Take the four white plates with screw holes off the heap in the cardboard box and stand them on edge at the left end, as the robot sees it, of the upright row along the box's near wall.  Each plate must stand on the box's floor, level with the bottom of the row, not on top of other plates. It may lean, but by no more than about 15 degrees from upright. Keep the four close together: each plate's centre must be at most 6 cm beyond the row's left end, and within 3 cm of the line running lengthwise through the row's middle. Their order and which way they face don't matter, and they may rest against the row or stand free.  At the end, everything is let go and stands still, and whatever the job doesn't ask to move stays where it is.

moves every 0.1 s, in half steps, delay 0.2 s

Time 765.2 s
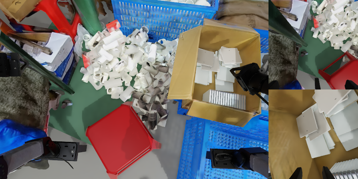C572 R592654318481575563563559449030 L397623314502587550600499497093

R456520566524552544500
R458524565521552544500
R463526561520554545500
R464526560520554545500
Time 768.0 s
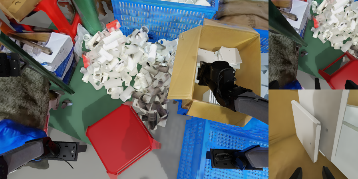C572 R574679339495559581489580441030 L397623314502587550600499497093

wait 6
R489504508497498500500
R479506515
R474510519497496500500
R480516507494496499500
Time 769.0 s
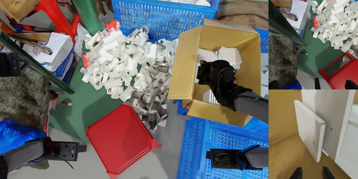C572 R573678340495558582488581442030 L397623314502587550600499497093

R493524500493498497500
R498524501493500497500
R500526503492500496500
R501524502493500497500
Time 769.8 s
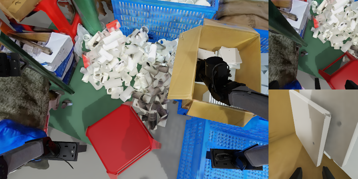C572 R570681344494560580489579440030 L397623314502587550600499497093

R502512496
R502512496
R504514495
R505514494
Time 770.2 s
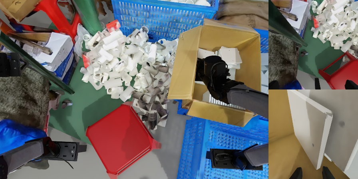C572 R570682345494560580489579440030 L397623314502587550600499497093

R504514492
R503512493
R503512493
R501510494
R500506497
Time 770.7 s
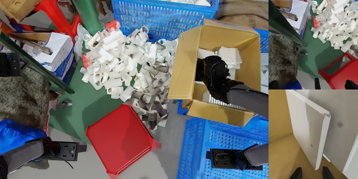C572 R570683345495561579490579439030 L397623314502587550600499497093

hold
hold
hold
hold
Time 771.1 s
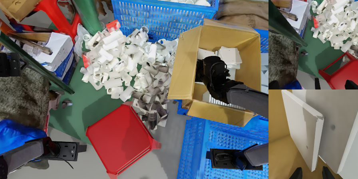C572 R570684344495562578490578438030 L397623314502587550600499497093

R502500506
R504502509500502500500
R504504519
R504504522
R504504519
R504504512
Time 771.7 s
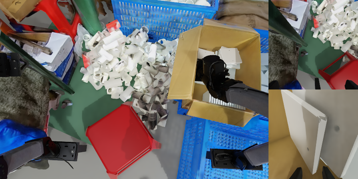C572 R570684346495562578490578438030 L397623314502587550600499497093

R503502505
R503496505501502502500
R502492506
R503484508504502502500
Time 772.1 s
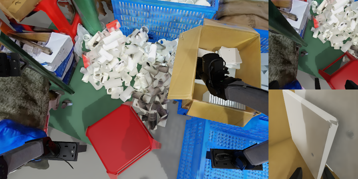C572 R570684348496562578489578438030 L397623314502587550600499497093

R504478509507502503500
R505482507505502504500
R505482507505502504500
R505484507505502504500
R503484505
R503482505
R502484506
R501484504
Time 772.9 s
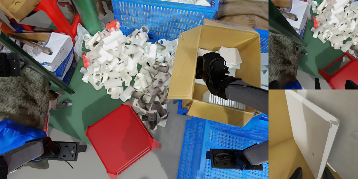C572 R570684348496562579489578438030 L397623314502587550600499497093

R498484504
R498484504
R498484504
R497486502
R497492502
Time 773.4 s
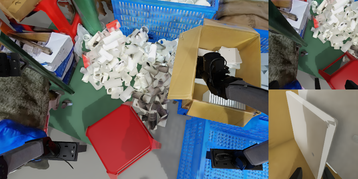C572 R571683348497561579488578439030 L397623314502587550600499497093

R497496502
hold
hold
R498498501502500499470
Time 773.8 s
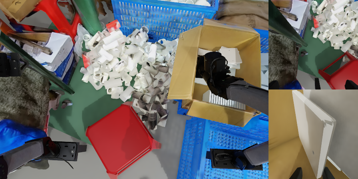C572 R571682348496561579488579439030 L397623314502587550600499497093

R498496501502500499470
R498496501502500499489
R500498500500500500490
R498490501503500500490
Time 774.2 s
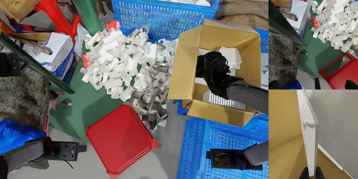C572 R571681349496560580488579440010 L397623314502587550600499497093

R498484501503500500490
R500472503507500503490
R501462502510500503490
R503454498510500503490
R506452491510500503490
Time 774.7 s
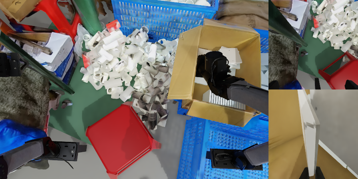C572 R570679349495558581487580442010 L397623314502587550600499497093

R510450486511500505490
R512454479510500503490
R512482479
R512508482
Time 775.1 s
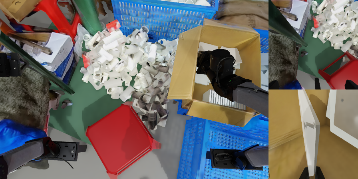C572 R571668349494551586484585449010 L397623314502587550600499497093

R510528486492502496490
R510534486492502496490
R508534487492500496490
R507534485492500496490
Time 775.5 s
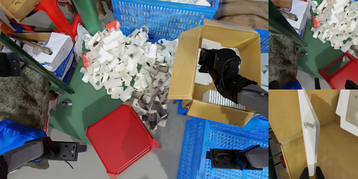C572 R571663349493547588482586453010 L397623314502587550600499497093

R505526489493500497490
R504516495
R502510499
R502508499
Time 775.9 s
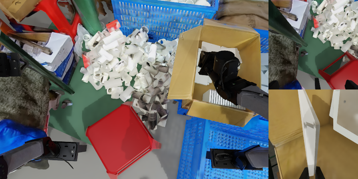C572 R572666347493549587483585450010 L397623314502587550600499497093

R502508499
R502506499
R500506500
R500506500
R500504500
R500504500
R500504500
R500504500
R500504500
hold
R500504500
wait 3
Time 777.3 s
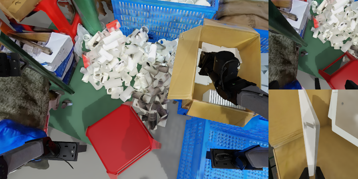C572 R572667347494550586483585450010 L397623314502587550600499497093

hold
R499498496494492495490
R499494491487482489490
R500490483478472484490
R496478481476462480490
R492460479476456480490
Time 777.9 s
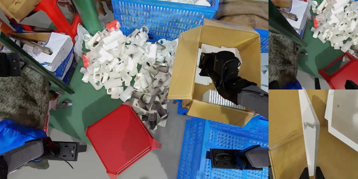C572 R573669346492554584487583445010 L397623314502587550600499497093

R490452473476452480490
R490452463473450480490
R491458457472450478490
R493464449469450478490
